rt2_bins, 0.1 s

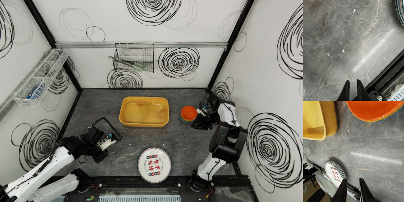R 290 -328 138, 7 57 -82, -11 -81 -57, 23. L 137 196 104, 16 -24 -96, -73 -69 5, 11. Camera -133 -57 883, 65 -1 -76, -1 -100 1

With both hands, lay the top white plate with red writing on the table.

0 119 134 127 132 128 132 194 125 118 127 128 129 127 225
